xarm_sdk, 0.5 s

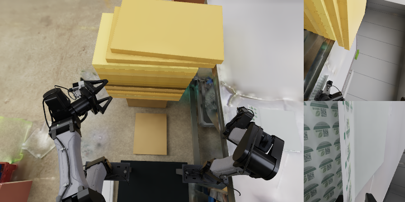R 207 -489 56, 7 -84 -53, -3 -53 84, 22. L 301 208 293, 69 -68 -23, 32 0 95, 91. Camera 20 23 916, 36 1 -93, 3 -100 0
right.set_servo_cartesian([207.4, -489.2, 55.8, 122.2, -3.6, 2.4])
right.set_gripper_position(200)
left.set_servo_cartesian([301.4, 207.5, 293.5, 103.9, 12.9, 48.5])
left.set_gripper_position(845)

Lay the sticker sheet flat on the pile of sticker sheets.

right.set_servo_cartesian([204.7, -464.3, 53.4, 125.2, -3.2, 1.9])
right.set_gripper_position(205)
left.set_gripper_position(850)
